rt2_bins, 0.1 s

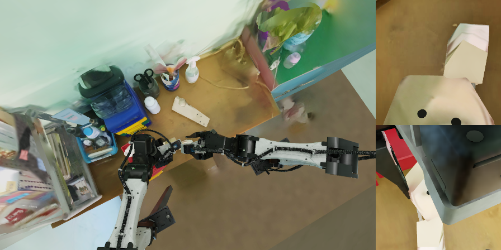R 223 -4 115, 43 66 -62, 89 -40 19, 56. L 257 79 68, 10 -54 -83, -99 2 -14, 55. Camera 189 23 928, 13 -7 -99, -48 -88 0

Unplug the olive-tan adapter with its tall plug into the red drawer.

0 128 128 127 129 127 128 103 128 128 128 128 128 128 217
